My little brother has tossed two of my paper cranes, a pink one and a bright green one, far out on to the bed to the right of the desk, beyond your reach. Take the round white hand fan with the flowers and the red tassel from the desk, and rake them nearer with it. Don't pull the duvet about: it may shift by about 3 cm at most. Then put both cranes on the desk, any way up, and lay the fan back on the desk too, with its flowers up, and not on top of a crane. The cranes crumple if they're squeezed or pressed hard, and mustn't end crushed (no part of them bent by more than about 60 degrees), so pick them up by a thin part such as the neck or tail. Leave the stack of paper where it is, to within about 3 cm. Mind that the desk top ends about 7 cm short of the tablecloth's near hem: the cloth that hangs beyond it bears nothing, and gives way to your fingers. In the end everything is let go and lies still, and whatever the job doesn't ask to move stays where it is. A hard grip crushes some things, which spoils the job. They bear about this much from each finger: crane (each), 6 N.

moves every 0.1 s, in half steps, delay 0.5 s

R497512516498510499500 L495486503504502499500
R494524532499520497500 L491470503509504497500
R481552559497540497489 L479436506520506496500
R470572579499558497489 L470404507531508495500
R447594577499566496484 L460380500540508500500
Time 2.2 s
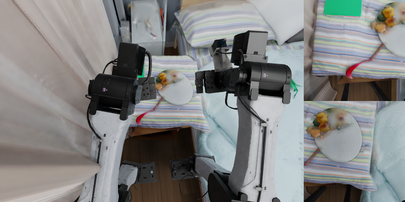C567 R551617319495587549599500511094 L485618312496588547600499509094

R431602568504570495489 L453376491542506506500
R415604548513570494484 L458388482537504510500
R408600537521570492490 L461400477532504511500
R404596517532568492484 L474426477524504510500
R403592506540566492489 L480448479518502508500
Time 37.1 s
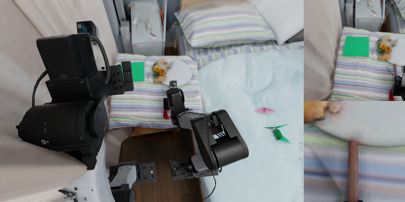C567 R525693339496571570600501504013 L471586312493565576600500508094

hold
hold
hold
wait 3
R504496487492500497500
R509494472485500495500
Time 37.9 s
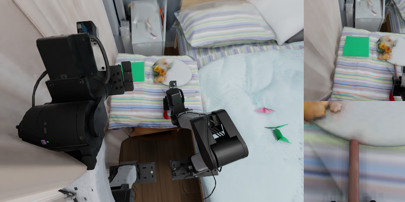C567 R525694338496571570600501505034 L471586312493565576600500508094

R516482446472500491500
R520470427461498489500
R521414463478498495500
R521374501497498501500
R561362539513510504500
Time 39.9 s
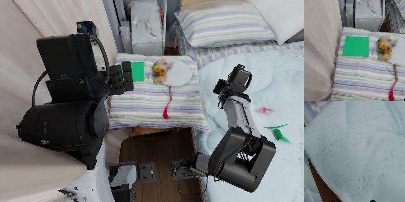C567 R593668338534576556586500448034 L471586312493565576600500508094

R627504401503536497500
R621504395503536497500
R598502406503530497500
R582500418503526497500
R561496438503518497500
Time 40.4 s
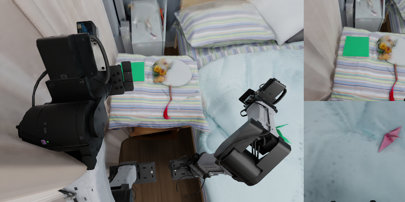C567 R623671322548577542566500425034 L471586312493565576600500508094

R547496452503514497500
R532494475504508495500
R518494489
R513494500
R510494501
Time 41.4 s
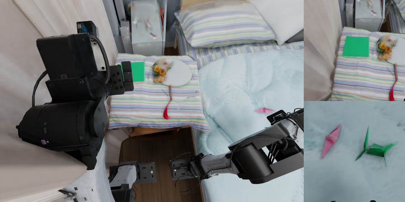C567 R647674295557578526542500409034 L471586312493565576600500508094

hold
hold
hold
R498520512496486513495
R499536527492472525495
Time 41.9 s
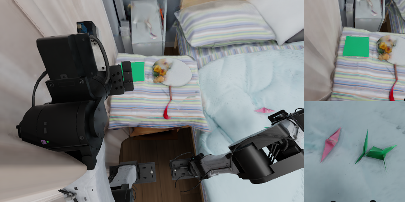C567 R648673296558577527542500409034 L471586312493565576600500508094

R502562551490446543495
R496582568492426556500
R515592575498418550500
R529594573505418542500
R534586557508428526500
R536574545511440516500
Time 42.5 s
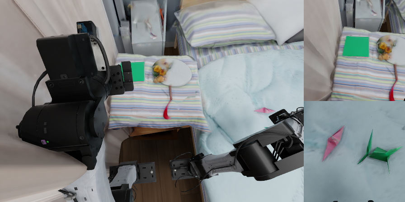C567 R651676298552580530548501412030 L471586312493565576600500508094

R518554529510456509500
R510538520507468504500
R492520512504480506500
R485508508504488508500
R480504504501492509500
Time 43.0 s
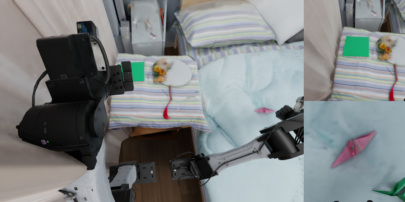C567 R665694312519587545579514441028 L471586312493565576600500508094

R480506502501494511500
R481506500501496511500
R481508500501498511500
R482510498501498511500
R487508500500500506500
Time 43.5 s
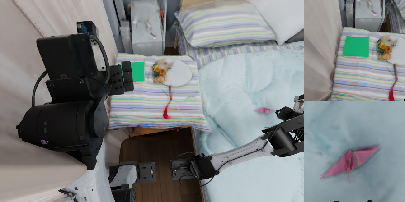C567 R670699315513585551588514454028 L471586312493565576600500508094

R492506499
hold
hold
hold
R504518512
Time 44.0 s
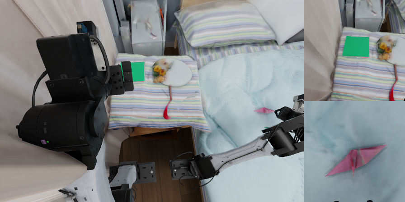C567 R669700316509585552588517456028 L471586312493565576600500508094

R510536527501500503500
R517554539
R520564547504500501500
R512556548
R511544550
R511530544
R510524539503502497500
R510512528
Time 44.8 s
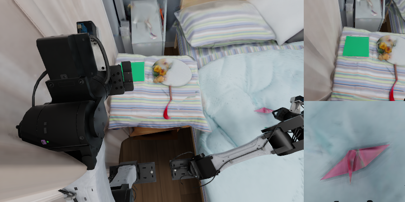C567 R670707317507586551588519456028 L471586312493565576600500508094

R510504520
R510496514
R510492514
R510494514
R509496511
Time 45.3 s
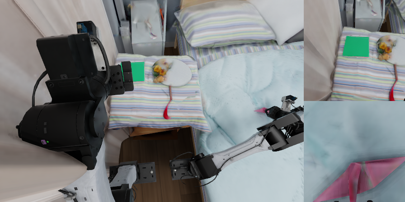C567 R669717323505585552588521457028 L471586312493565576600500508094

R507496511
R502500507
R501502504
hold
hold
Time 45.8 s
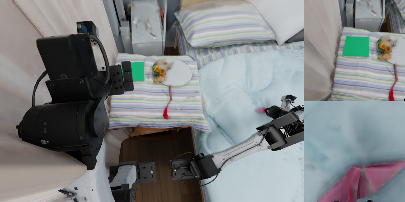C567 R670717324505585552587521456028 L471586312493565576600500508094

hold
hold
hold
hold
hold
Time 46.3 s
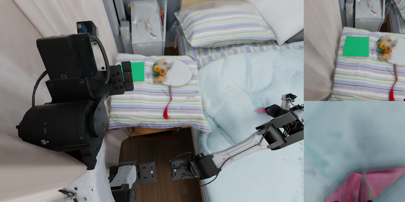C567 R670717326506585553587521456028 L471586312493565576600500508094

hold
hold
hold
hold
R501498498500500500482
R501498498500500500482
R501498498500500500490
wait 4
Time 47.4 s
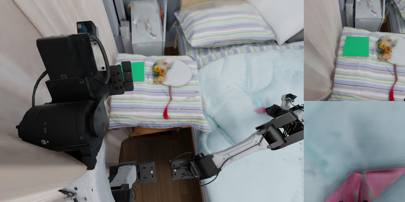C567 R670717326506585553587521456015 L471586312493565576600500508094

hold
hold
hold
R500500500500500500513
R500498500500500500513
R500500500500500500508
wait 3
R500500500500500500487
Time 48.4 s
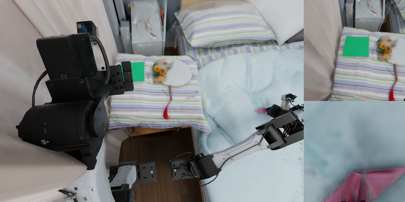C567 R670717326506585553587521456019 L471586312493565576600500508094

R500500500500500500487
R500500500500500500493
hold
hold
hold
hold
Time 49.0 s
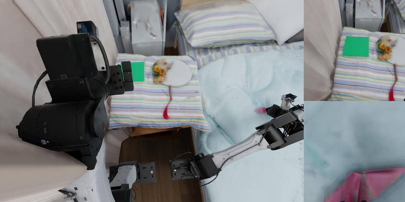C567 R670717326506585553587521456014 L471586312493565576600500508094

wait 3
R494490498499500502500
R491480497497500503500
R487460496496500505500
R487440496496500505500
R481414506499496502500
R476390522501494496500
R458374539504488493500
R437370551504484493500
R426390547502482494500
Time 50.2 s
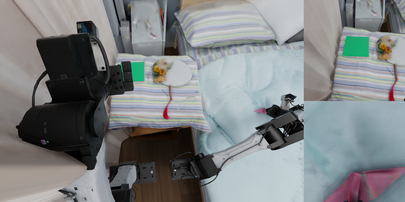C567 R669717325504585552587522456010 L471586312493565576600500508094

R426410539501484496500
R442434523501488498500
R458450512501492498500
R478464503
R485472499
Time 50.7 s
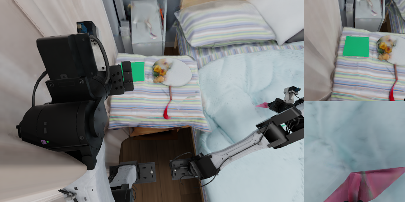C567 R663701330502585552589522460010 L471586312493565576600500508094

R490474499
R490474499
R492472499
R492472499
R496474501
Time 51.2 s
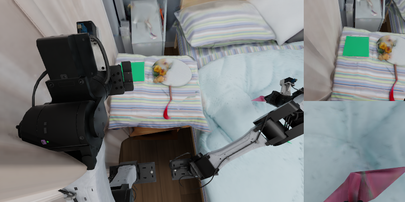C567 R654693335499585552591522466010 L471586312493565576600500508094

R495482503
R497494503
R496504501
R498508499
R499506497
R501506498
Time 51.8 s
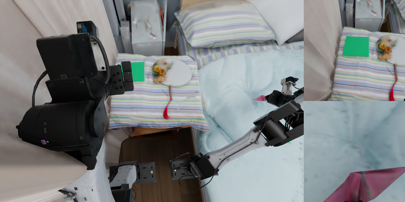C567 R654690334500585553592521466010 L471586312493565576600500508094

R501504498
R500504500
R500504500
R500504500
R500504500
R500504500
R500504500
R500504500
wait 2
R486496510500498500500
R470490520500494500500
R436472542500488500500
R410448561501484498500
R390420573504480495500
R381406574506478494500
R374412562506478494500
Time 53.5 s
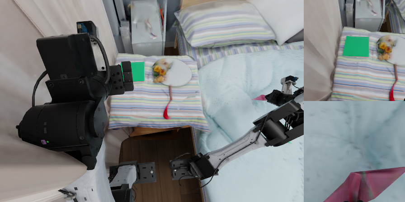C567 R652690335499585552592521467010 L471586312493565576600500508094

R371424552504480495500
R367438540503480497500
R365444538504480495500
R362450530506480496500
R363452526508480494500
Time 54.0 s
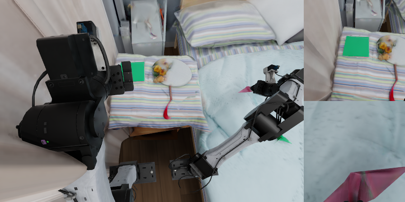C567 R631683347490585551596521482010 L471586312493565576600500508094

R362460518511478493500
R362466511511478493500
R360478496510478495500
R361486488510478495500
R366494477510478495500
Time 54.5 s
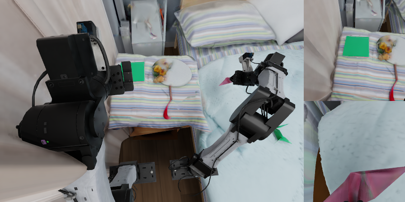C567 R600674355481585548598521501010 L471586312493565576600500508094

R372496475512478496500
R398500483516482497500
R420504493518486496500
R455526496511494497500
R479548493503498499500
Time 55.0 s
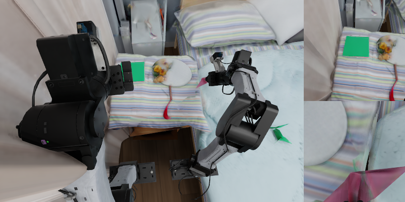C567 R567672352472585545595520522010 L471586312493565576600500508094

R496544499
R503538505
R503538503500504500500
R501540496496504501500
R501530498496504501500
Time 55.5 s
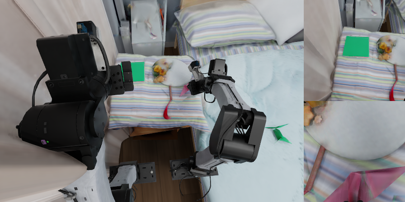C567 R547677345466584542591519536010 L471586312493565576600500508094

R501518503
R504508508
R504506508
R502506507
R503506505
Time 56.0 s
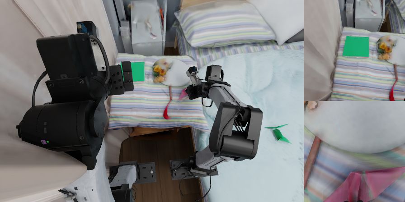C567 R546685342465585540591520536010 L471586312493565576600500508094

R503506505
R501504503
hold
hold
R500500500500500500518
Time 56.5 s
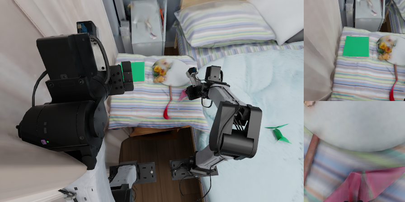C567 R546685342466585540591520535010 L471586312493565576600500508094

R500500500500500500518
R500500500500500500511
hold
hold
hold
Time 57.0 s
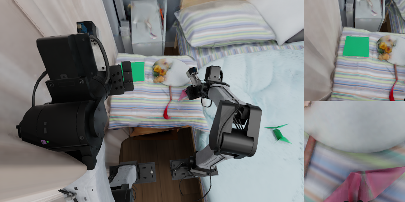C567 R547686343466585540592520534014 L471586312493565576600500508094

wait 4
R500486481493500502500
R501472465487498502500
R499446434473498506500
R497416415463498509500
R525362470489504496500
R552330521514510484500
R602362555521530475500
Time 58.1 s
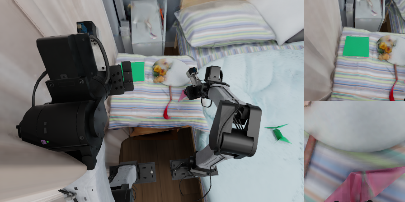C567 R546686342466586539592521534028 L471586312493565576600500508094

R643410560516548471500
R667482536500562475500
R674528522488568479500
R674546509485568480500
R676540508490568478500
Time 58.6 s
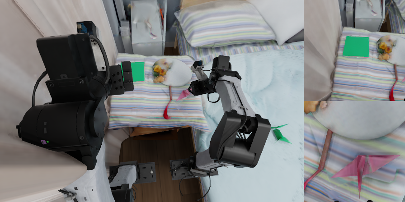C567 R550667340469588535593521529028 L471586312493565576600500508094

R679526500495568475500
R681522494496568473500
R680524484496570473500
R680526473496570473500
R676526457496570473500
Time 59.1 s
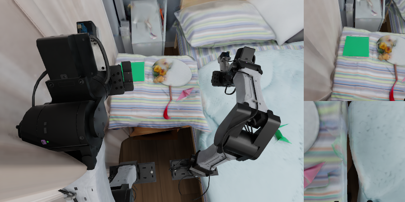C567 R580667346496592539599507492028 L471586312493565576600500508094

R675526448496570473500
R672524437497570472500
R669524429497570472500
R660524416497568472500
R657524406495568469500
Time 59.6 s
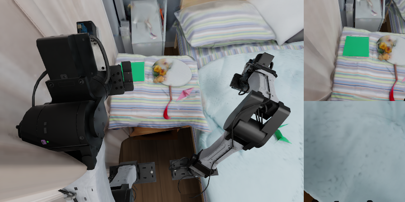C567 R612677342522593528588493452028 L471586312493565576600500508094

R646526396495566471500
R634526393494564473500
R610522402495556477500
R591516414494548479500
R568510434495536484500
